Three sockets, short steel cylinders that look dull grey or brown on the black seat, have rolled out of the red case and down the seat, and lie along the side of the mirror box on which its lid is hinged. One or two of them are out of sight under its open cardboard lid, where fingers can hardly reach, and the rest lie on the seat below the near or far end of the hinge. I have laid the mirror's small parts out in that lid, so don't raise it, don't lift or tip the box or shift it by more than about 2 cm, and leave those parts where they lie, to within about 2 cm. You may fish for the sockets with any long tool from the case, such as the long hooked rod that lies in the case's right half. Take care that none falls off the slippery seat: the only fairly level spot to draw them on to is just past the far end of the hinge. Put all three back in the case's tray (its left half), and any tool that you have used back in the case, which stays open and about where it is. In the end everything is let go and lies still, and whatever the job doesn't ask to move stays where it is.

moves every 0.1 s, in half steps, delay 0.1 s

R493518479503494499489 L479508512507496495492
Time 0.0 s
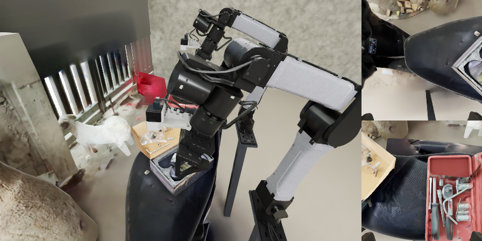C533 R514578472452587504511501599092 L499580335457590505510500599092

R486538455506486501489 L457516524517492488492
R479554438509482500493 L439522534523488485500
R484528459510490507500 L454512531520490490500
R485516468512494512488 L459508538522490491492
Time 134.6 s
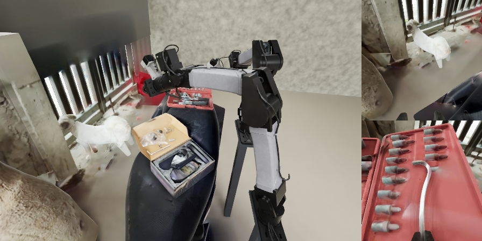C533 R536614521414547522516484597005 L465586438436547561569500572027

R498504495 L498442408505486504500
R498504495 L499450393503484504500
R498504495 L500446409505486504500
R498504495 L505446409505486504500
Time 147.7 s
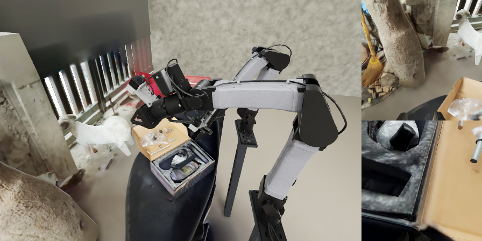C533 R509644422441568456424473560028 L463586386421551535541501591027

R495500497
R496498500
hold
hold
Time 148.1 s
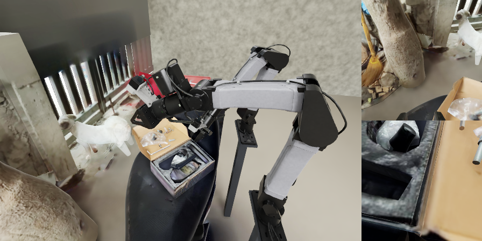C533 R509644422441568456424473560028 L463586386421551535541501591027

hold
R497500501
R497502501
R499504502
R499504502
R499504502
hold
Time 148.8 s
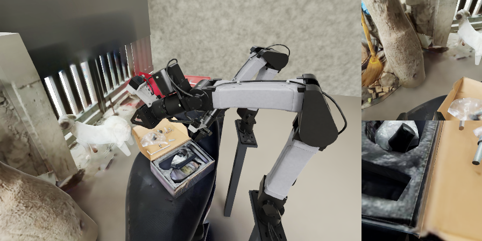C533 R508645422441568456425473560028 L463586386421551535541501591027

hold
hold
hold
hold
hold
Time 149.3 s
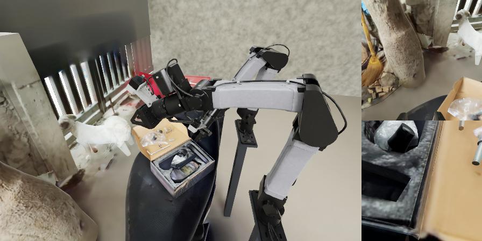C533 R508645422441567456425472560028 L463586386421551535541501591027

hold
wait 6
R502502501500500500472
R502502501500500500472
R502500501500500500487
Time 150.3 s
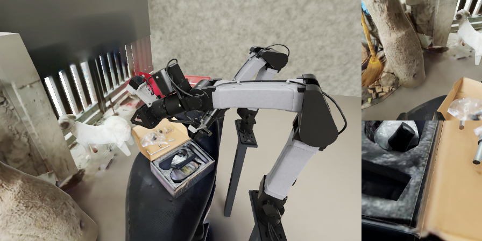C533 R508645422440567456425472560014 L463586386421551535541501591027

R503500499500500500487
R503500499500500500487
hold
hold
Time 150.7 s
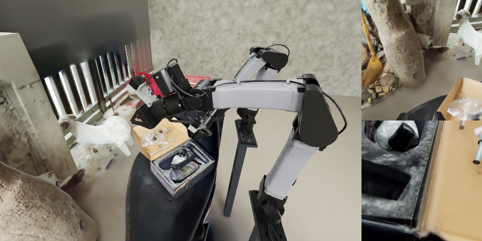C533 R508645422440567456425472560014 L463586386421551535541501591027

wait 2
R510496512499500497490
R521492521500500496490
R531484528
R536482531
R540464528500494496490
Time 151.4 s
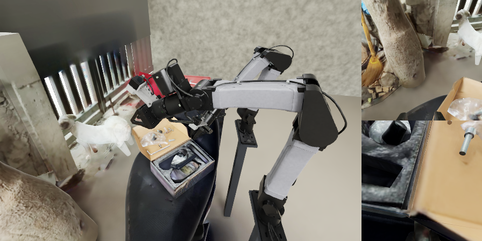C533 R509643426438567458427471562014 L463586386421551535541501591027

R540446527499490497490
R541424529497494496490
R534406530497496496490
R524388536495510493490
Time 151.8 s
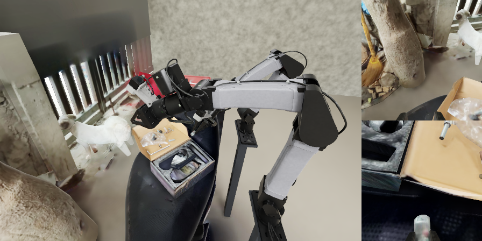C533 R514636433437567461430471565014 L463586386421551535541501591027

R522384542492522489490
R521388548491534487490
R518392554490542484490
R511404568490548484490
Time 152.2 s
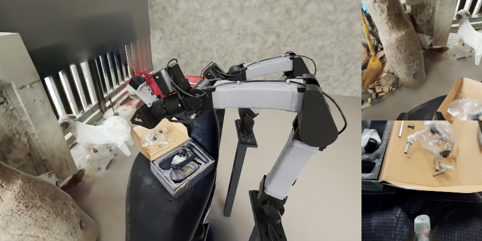C533 R514618441432566469439472574014 L463586386421551535541501591027

R502414577490552484490
R493438583492552485490
R485454582492548485490
R486468569493538488490
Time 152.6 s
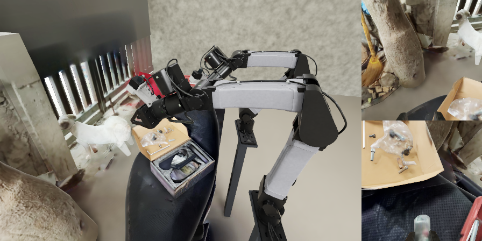C533 R513605453429569484458478588014 L463586386421551535541501591027

R479472570495536493490
R473472574497536496490
R466470574498534499490
R460470581498536499490
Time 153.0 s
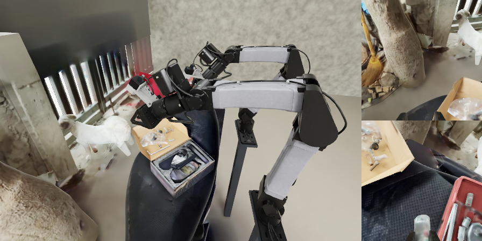C533 R509605464433574495475484595014 L463586386421551535541501591027

R454470584499536502490
R451466587500536504490
R445470589504536506490
R442474592503536508490
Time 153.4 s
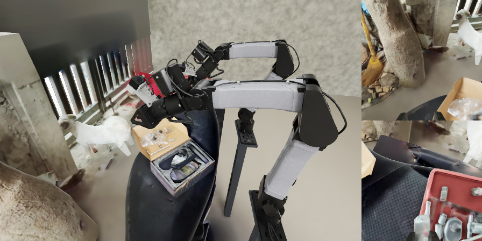C533 R505607475438578503489488599014 L463586386421551535541501591027

R442476587505534509490
R445496576506528510490
R449508559507522512490
R457504546507514512490
